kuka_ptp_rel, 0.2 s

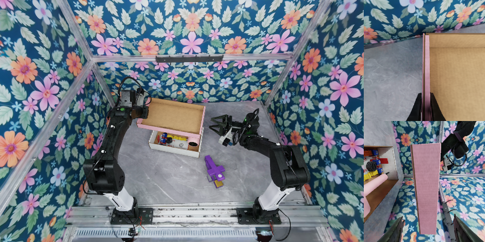R joints 6 100 54 51 -71 -87, 387 -98 239, 20 98 0, -1 0 100, 67. L joints -2 96 94 -41 7 7, 473 270 254, 70 -15 -70, -21 -98 -1, 10. Camera -107 50 910, 61 1 -79, 0 -100 -2

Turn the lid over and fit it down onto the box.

R: PTP_REL {A1 -0.01, A2 0.05, A3 0.06, A4 -0.04, A5 0.01, A6 0.00}
R: GRIP(67.7)
L: GRIP(0.0)
